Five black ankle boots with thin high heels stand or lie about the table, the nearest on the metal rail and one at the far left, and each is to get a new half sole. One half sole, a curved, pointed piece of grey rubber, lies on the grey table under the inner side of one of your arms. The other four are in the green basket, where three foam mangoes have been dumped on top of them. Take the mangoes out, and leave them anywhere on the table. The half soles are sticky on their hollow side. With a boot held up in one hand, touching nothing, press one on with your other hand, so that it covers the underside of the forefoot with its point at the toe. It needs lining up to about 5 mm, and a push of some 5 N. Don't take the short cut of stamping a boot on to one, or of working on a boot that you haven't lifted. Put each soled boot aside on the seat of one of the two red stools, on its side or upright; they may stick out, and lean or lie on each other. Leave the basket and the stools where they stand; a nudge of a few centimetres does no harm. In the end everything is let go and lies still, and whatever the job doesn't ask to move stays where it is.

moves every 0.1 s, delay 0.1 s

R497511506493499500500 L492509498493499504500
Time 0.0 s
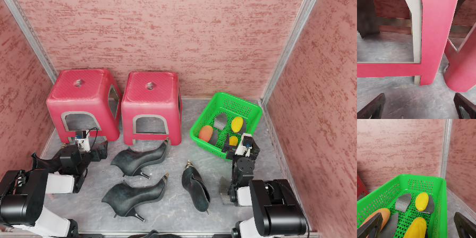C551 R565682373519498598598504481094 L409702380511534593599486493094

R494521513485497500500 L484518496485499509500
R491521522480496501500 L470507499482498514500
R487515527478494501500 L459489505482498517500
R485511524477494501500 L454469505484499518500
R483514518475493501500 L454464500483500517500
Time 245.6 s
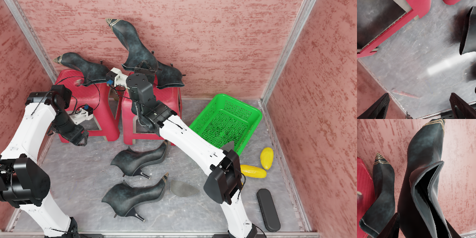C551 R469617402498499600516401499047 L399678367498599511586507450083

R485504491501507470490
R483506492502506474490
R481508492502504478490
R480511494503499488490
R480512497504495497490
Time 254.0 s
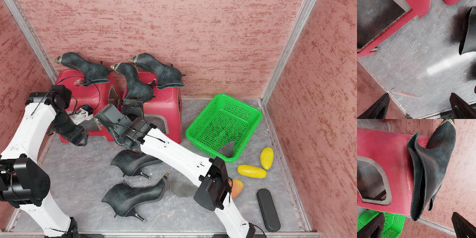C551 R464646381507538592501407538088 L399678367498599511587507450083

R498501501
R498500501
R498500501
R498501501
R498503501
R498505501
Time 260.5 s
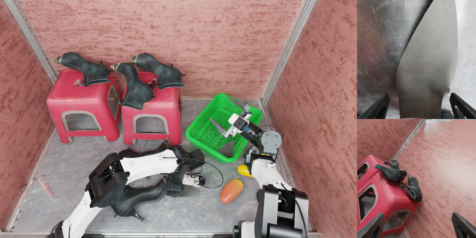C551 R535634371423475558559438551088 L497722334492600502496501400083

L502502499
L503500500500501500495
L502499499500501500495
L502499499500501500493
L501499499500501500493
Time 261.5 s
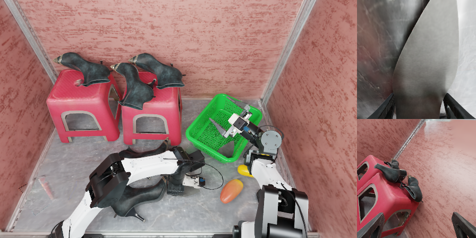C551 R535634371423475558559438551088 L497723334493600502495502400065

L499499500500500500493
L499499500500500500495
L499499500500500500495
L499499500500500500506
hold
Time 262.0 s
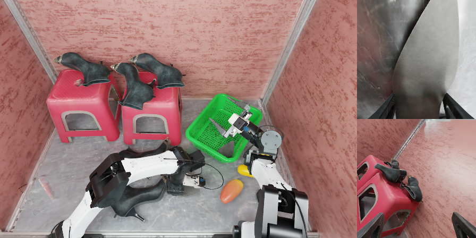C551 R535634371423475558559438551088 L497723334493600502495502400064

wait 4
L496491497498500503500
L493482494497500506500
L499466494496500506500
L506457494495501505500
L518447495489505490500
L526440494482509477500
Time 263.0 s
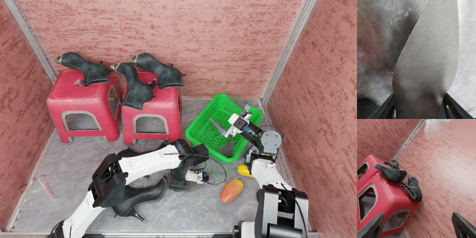C551 R535634371423475558559438551088 L500711335493600501495501400064

L517436499479512466500
L509429510480512458500
L496425514484513453500
L495419514489514448500
R490501495498497503500 L492417509495516445500
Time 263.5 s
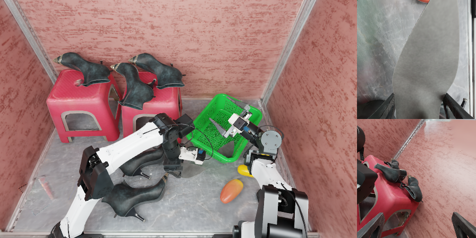C551 R535634371423475558559438551088 L499686341534591478483483403064

R480502489496494506500 L491418508499516444500
R462508474491487510500 L485422506504515445500
R448512460489481512500 L480422506508514446500
R444516448487477513500 L477432503509510453500
R447516444486477513500 L477439502510508459500
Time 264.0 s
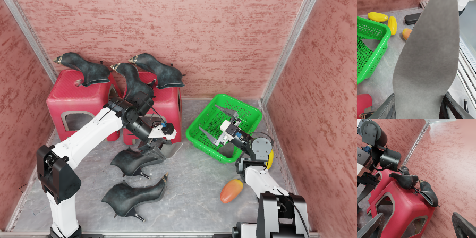C551 R523640362418474550556449565088 L489665347572563472469494405064

R450517448485480512500 L483455500509505470500
R451516454484482511500 L488467500507503479500
R454506470489487507500 L496477498505503486500
R457499484494491504500 L500481496504503489500
R469492495498495502500 L501484496504503491500
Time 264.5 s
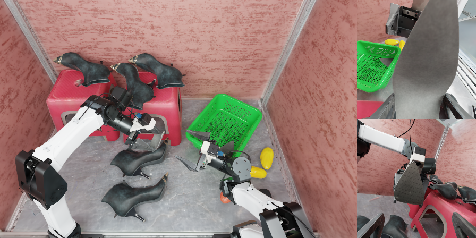C551 R501648343410472532540470587088 L482655349585546475468506405064

R478489500500497502500 L501485496504503492500
R488490504 L501485496503502492500
R492493503 L501485496503502492500
R495495502 L501487497503501494500
R495494501 L500490499502501496500
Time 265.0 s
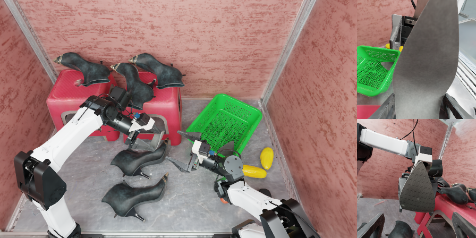C551 R495646342409471530538473588088 L482653348587542474467510406064

R495494500503498500500 L500496500
R495494500503498500500
R495495500502498500500
R497497498
R498498498
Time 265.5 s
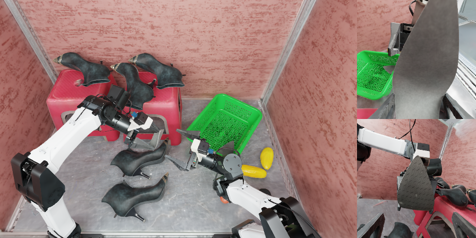C551 R494645342409470529538472588088 L482651347588540474467512406064

hold
hold
hold
hold
hold
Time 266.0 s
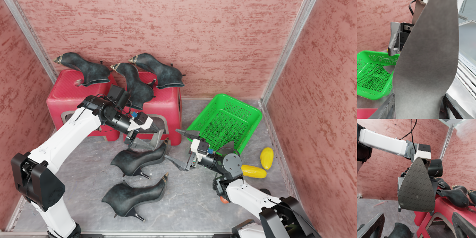C551 R494645342409470529537472589088 L482651347588540474467512406064

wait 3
L501501501
L501502501
L501502501
L500502501
L500502501
hold
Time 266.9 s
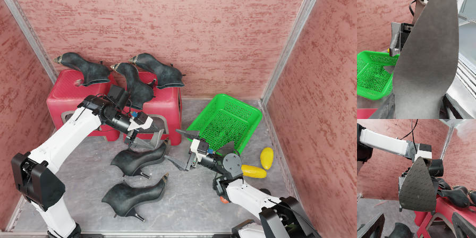C551 R494645342409470528537472589088 L482651348588540474467512406064

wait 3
R497501503499501499500
R494502507498502498500
R489498509499503498500
R486496511498503499500
R485497511498503499500
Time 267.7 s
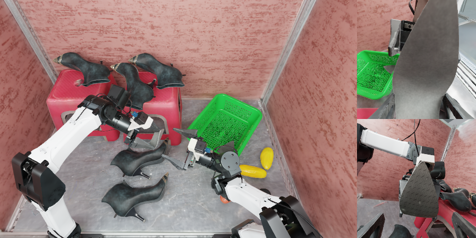C551 R491643342408470527536470588088 L482651348588540474467512406064

R486498510497503499500
R490501509497502499500
R493502507497502499500
R497504507497502499500
R498504505497502499500
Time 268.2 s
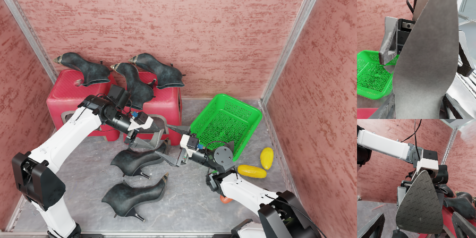C551 R486641343408470526535469588088 L482651348588540474467512406064

R500504505497502499500
R500504505497502499500
R500504505498502499500
R500503505
R500502504
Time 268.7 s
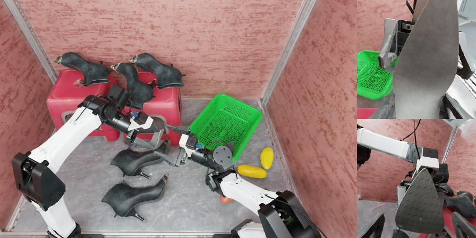C551 R486641344408471527535470589088 L482651348588540474467512406064

R501502503
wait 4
R500500500
R500500501500501501500
hold
R499500501
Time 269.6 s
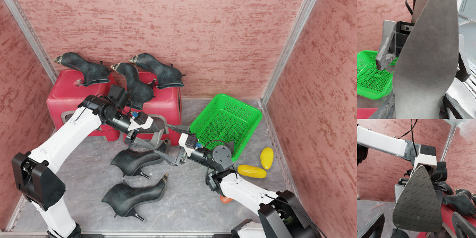C551 R486642345409472529537471588088 L482651348588540474467512406064

hold
R499498498
R499498498
R499498498
R499498498
R500498498
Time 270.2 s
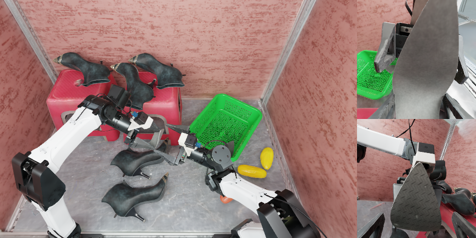C551 R486642345409472530537472588088 L482651348588540474467512406064

R500498498
hold
hold
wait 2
R500500500500500500495
R500500500500500500495
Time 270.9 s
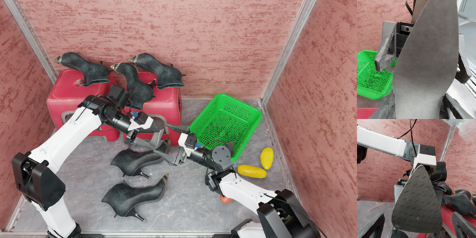C551 R485642345409471529537471588088 L482651348588540474467512406064

R501500500500500500493
R500500500500500500493
R500500500500500500493
R500500500500500500493
R500500500500500500493
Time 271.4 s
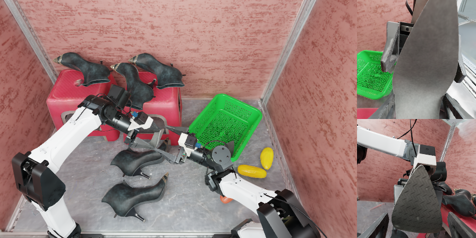C551 R485642345409471529537471588076 L482651348588540474467512406064

R500500500500500500493
R500500500500500500493
R501500500500500500493
R501500501500500500493
R501500501500500500493
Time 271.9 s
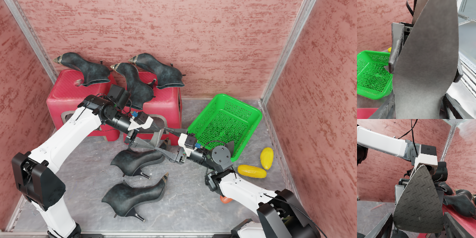C551 R485642345409471529537471588065 L482651348588540474467513406064

R501500501500500500495
R501500501500500500495
R500500500500500500506
hold
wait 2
L500501499500500500531
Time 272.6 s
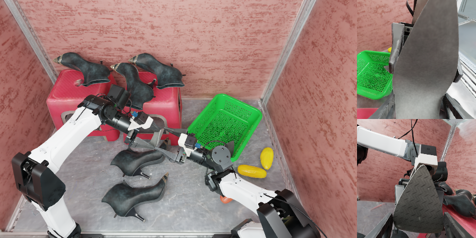C551 R485642345409471529537471588065 L482651348588540474467513406064

L500501499500500500531
L500501499500500500518
hold
hold
hold
hold
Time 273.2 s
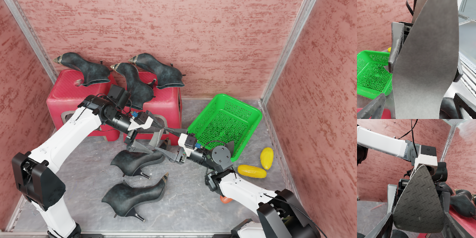C551 R485642345409471529537471588065 L482651348588540474467512406094

hold
L491497495498502500500
L481494490497503501500
L471485500500502499500
L465477512504501496500
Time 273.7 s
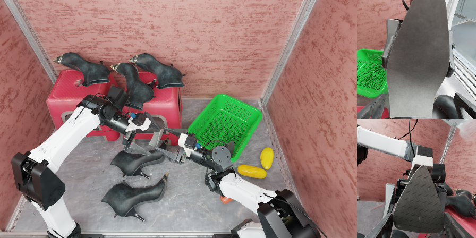C551 R485642345409471529537471588065 L478651347587542473466511407094

L459478529498490495500
L454484538489480494500
L453497528476473496500
L456506517466472496500
L463510503461473496500
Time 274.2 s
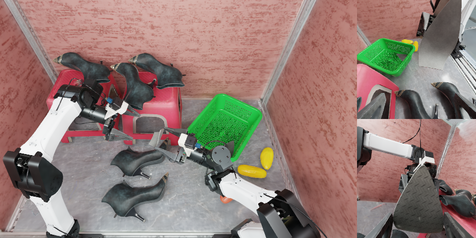C551 R485642345409471529537471588065 L461649360592538489488502401094

L467508498461473495500
L470511494461474494495
L471514493460474493495
L473518492460475492495
L475521490459475491500
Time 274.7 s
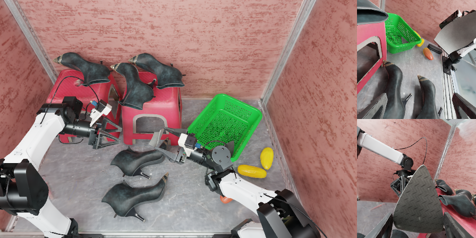C551 R485642345409471529537471588065 L446659358594535504522451416089

L477523488460475490500
L478524487460476489500
L480527486461476488500
L482530486461477487500
L484536484462477487500
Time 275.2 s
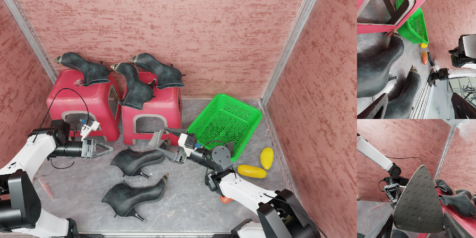C551 R485642345409471529537471588065 L437674350593532516536413466088

L485538485464478486500
L488546486470481488500
L490553488476484489500
L495547492484490492500
L497539497490494494500
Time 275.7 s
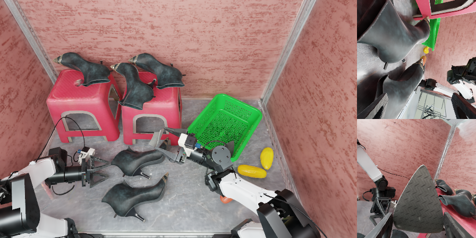C551 R485642345409471529537471588065 L432698339592530526525406523088

L498522502496497496500
L499512502499498497500
L499504503500498497500
L499500503
L499498503
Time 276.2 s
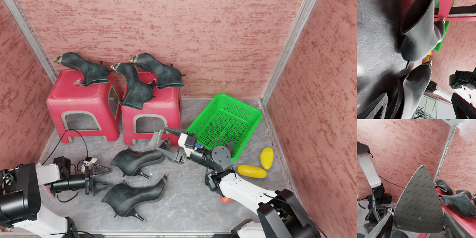C551 R485642345409471529537471588065 L432705339592530526523407527088

L499497502
L499497502
L499497502
L500498501
L500498501
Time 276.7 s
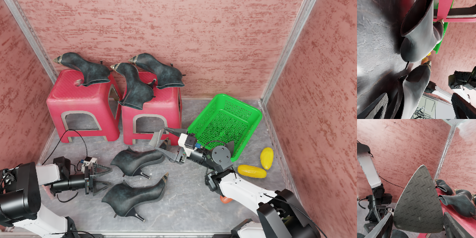C551 R485642345409471529537471588065 L432705339592529526521406528088

hold
hold
hold
hold
L498503502504499501500
L496505503507497501500
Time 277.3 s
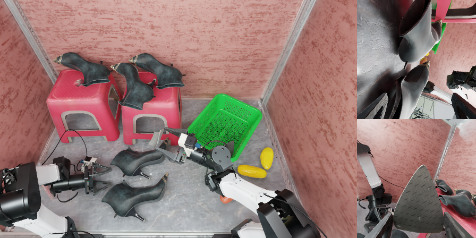C551 R485642345409471529537471588065 L432704339592527527520406527088

L495511498508496500500
L496514493507495499500
L502512485504499499500
L509508478502503499500
L512503478502507500500
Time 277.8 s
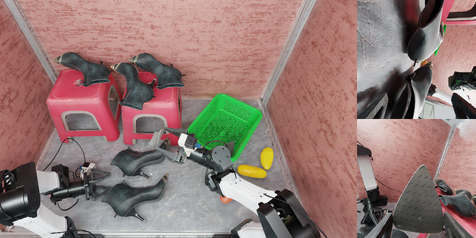C551 R485642345409471529537471588065 L431709336591525532517405526088

L515502477502510500500
L516501477502511500500
L517501477501512500500
L516500477501511501500
L516501477500511501500
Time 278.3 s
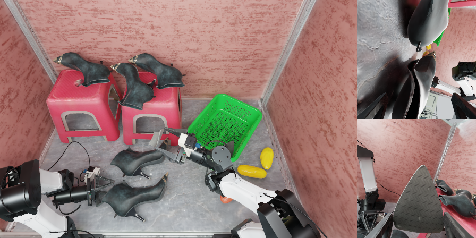C551 R485642345409471529537471588065 L436710329594523523518404522088

L514502478500510501500
L513502480500509501500
L510502483499507502500
L508502486499506502500
L505502489498504502460
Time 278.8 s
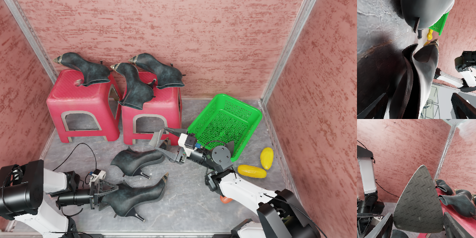C551 R485642345409471529537471588065 L440710323596522514519404519087

L502502493499503502460
L502502494499503502460
L502501494499502502460
L502501494499502502460
L501501495499502502460
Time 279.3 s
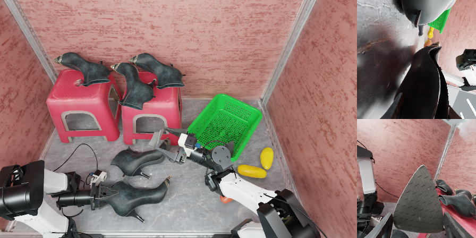C551 R485642345409471529537471588065 L441710322596523513520404519044

L501501495498502501460
L501502495
L501502497
L500502498
L500502499
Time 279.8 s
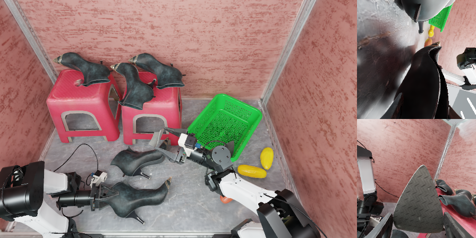C551 R485642345409471529537471588065 L441710321597523512521404519044

hold
hold
hold
hold
hold
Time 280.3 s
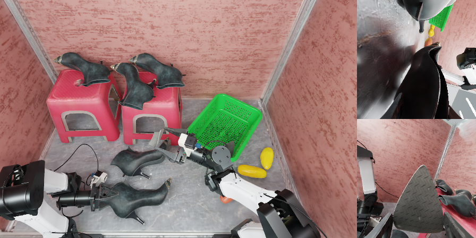C551 R485642345409471529537471588065 L441710321597523511521404520044

hold
R503501498494496501500 L500492496496500500490
R505501496488492502500 L501483492492500499490
R511502496481488502500 L501467493493500499490
R515502495477486503500 L501454497496498497490
R519502494475485503500 L493441516507491495490
R519503492474485503500 L486433532516485492490
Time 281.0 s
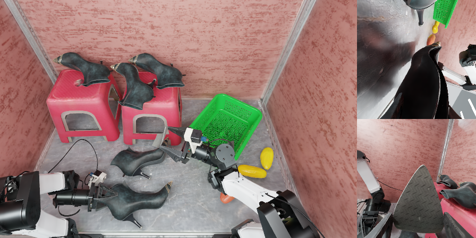C551 R490642347407474527530490595065 L441702319595530508528406521044

R520504491474485502500 L479431547525481493490
R520505489473485502500 L475429556532480494490
R520505488474486501500 L479429553533484493490
R520506488474487501500 L482429550534490492490
R517505489478489500500 L488429543531496491490
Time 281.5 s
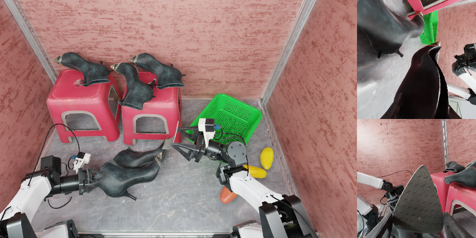C551 R499643347405478524519521596065 L432686335588531537534406498044

R515506490481491500500 L493428537531500491490
R511504491487494500500 L498427530531503491490
R508503493492496500500 L503425524531507492490
R504502493496497500500 L507425517530510493490
R502502494 L510425512529512494490
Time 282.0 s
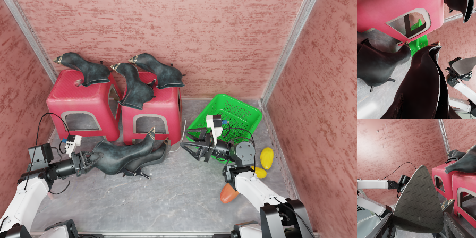C551 R504644347404481523515537592065 L430673348586521547532407483044

R501502494 L512426507528513494490
R501502494 L514428504528513495490
R501502495 L516432500527513496490
R501502495 L517435497526513497490
R501501496 L518440494524513497490
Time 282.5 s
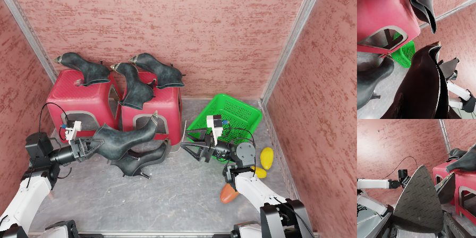C551 R504645346404481522514538592065 L434660352589508544524408469044

R501499497 L519443492524512497490
R501499498 L520447490523512497490
L520451489523511496490
L521459488522510495490
L521465488521508494490
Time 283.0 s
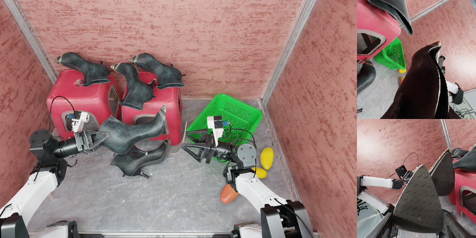C551 R504644345404481521513537592065 L443650353595497532511410458044

L520476487518507494490
L517484489515505494490
L511488492512503495490
L507488494511501496490
L502483495513499497490
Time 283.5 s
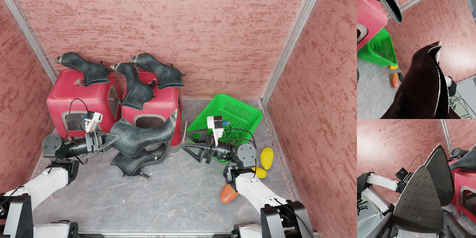C551 R504644345404481521513537592065 L450652352597492522503409458044

L499480495514498498490
L497480495514497498490
L497480496513497498490
L497480495513497498490
L497480495514498498490
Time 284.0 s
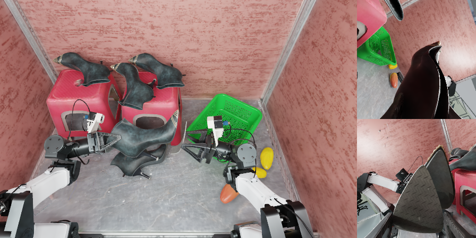C551 R504644345404481521513537592065 L451652351597492522502409458044

L497480495513498498490
L498482494512499499490
L499486494510499499490
L499489496508499499490
L500494498505499500490
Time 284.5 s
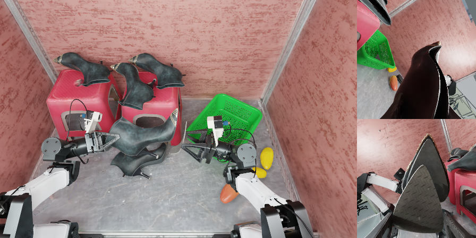C551 R504644345404481521513537592065 L451648350597488521501414449044

L500498501
hold
L500501502
L500502502
L500501502
